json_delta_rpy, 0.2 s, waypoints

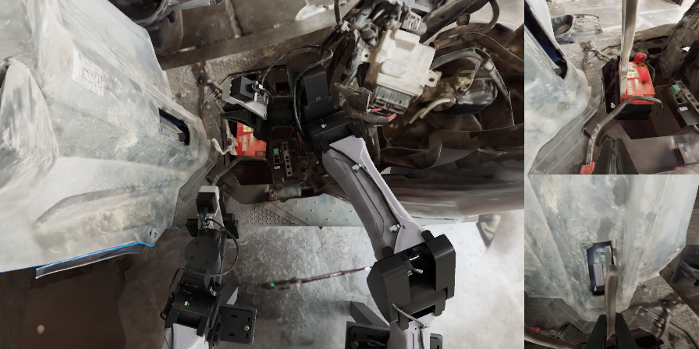R 445 201 195, -1 96 -29, 100 1 0, 9. L 288 212 104, 90 7 -44, 8 -100 0, 5. Camera 236 71 785, 16 8 -98, 12 -99 -6

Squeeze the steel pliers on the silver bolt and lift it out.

{"right": {"position": {"x": 0.5, "y": 7.9, "z": 22.5}, "rotation": {"roll": 3.6, "pitch": -4.1, "yaw": 2.5}, "grip": 0.00}, "left": {"position": {"x": 0.1, "y": 0.0, "z": -0.1}, "rotation": {"roll": -0.1, "pitch": -0.5, "yaw": -0.2}}}
